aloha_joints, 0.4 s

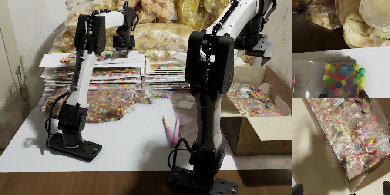R joints -13 76 98 -83 -5 -11, 275 -277 319, 48 -2 -88, -2 -100 2, 94. L joints 4 126 120 -51 -16 -22, 550 309 179, 51 30 -81, 51 -86 -1, 33. Camera -629 -319 642, 81 35 -48, 40 -92 0
[0.062, 2.197, 2.095, -0.886, -0.276, -0.386, 0.35, -0.220, 1.331, 1.704, -1.447, -0.088, -0.186, 1.00]

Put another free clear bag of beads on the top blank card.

[0.062, 2.197, 2.095, -0.882, -0.276, -0.383, 0.57, -0.220, 1.331, 1.704, -1.447, -0.088, -0.186, 1.00]
